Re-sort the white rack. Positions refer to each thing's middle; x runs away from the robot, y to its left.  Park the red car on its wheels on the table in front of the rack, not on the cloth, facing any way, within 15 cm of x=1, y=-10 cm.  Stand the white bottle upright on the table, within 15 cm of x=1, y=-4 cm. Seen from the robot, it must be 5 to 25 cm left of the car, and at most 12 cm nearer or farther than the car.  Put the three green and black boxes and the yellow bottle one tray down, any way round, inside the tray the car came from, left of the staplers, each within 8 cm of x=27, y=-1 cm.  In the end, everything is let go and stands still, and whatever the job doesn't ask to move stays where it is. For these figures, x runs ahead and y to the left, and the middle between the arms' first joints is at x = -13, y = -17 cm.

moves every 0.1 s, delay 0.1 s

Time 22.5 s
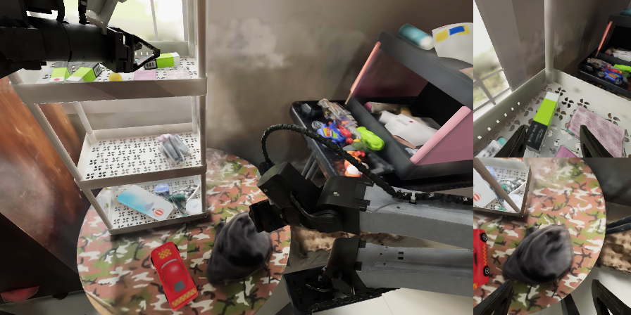C546 R528627330480584551591497541080 L459550376562530572576497435054

R490491501500497504500 L502499509499499505500
R490490501501497504500 L501499504500499503500
R490490501501497504500
R490490501501497504500 L501499501
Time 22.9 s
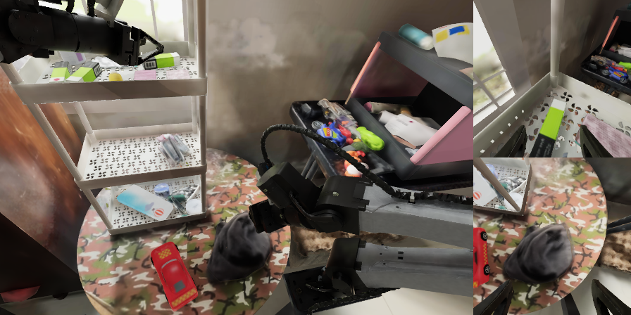C546 R528627329479584551591498541080 L459550377561533572576498436054

R490490501501497503500 L501498501
R490490501501497504500 L501498501
R490490501501497504500 L502497501
R490490501501497504500 L502498502
R490490501501497504500 L501497502
R490490501501497504500 L501497502
R491490501501497503500 L501497502
R493492501501498503500 L501497502
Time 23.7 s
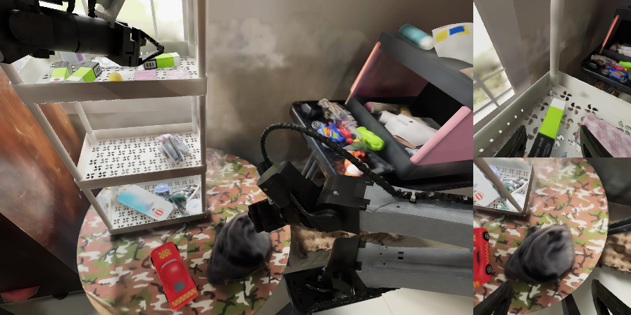C546 R527626330477583551591499542080 L459550377561534572576498436054

R496496501 L501497502
R498499500 L501497502
R498499500 L501497502
R498499500 L501497501
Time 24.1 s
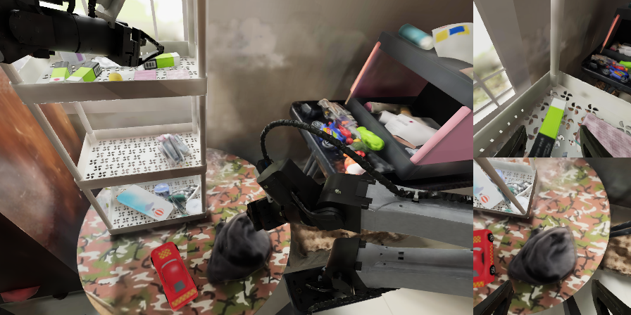C546 R526625330476583551590500543080 L459550377561534572577498436054

R498499500 L501497501
R498499500
R498499500
R498499501
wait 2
R498499500
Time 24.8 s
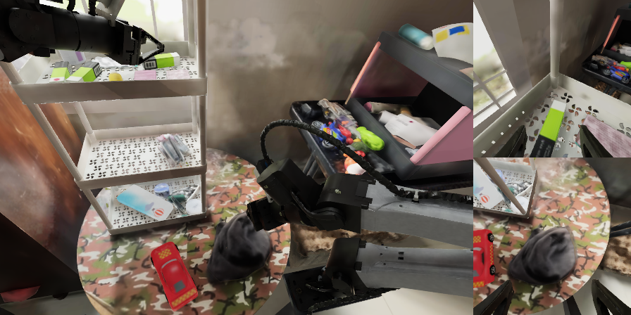C546 R526625330476583551590500543080 L459549378561533572577500436054

R498499500
hold
L502505502498505501500
L504509503496510502500
L508514505493515504500
L509519505491517505500
L508519504490516505500
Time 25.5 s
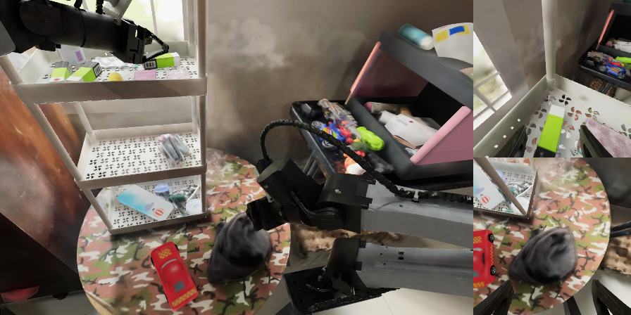C546 R526625330476583551590500543080 L462551381566538565570500428054

L507520501489514506500
L508520497489511507500
L508521496488508509500
L507522495488505509500
